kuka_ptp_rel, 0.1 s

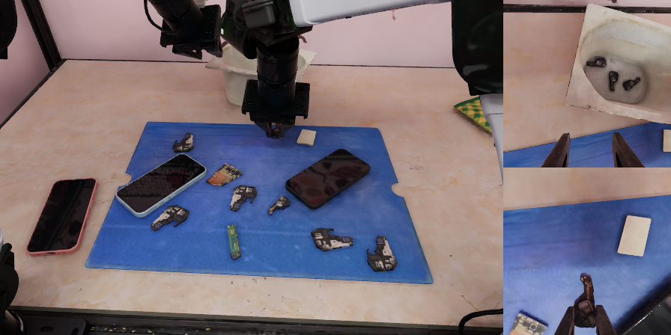R joints 42 123 100 -56 13 47, 360 -27 66, 28 -4 -96, -11 -99 1, 17. L joints -21 116 100 -37 1 -16, 495 106 149, 56 -23 -80, -15 -97 17, 35. Camera -154 -1 445, 74 3 -68, 4 -100 0

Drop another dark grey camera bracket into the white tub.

R: PTP_REL {A1 -0.92, A2 -0.22, A3 1.96, A4 0.05, A5 -0.74, A6 -2.10}
R: GRIP(0.0)
L: PTP_REL {A1 -0.16, A2 -2.34, A3 -2.69, A4 -0.86, A5 0.05, A6 0.18}
L: GRIP(42.2)
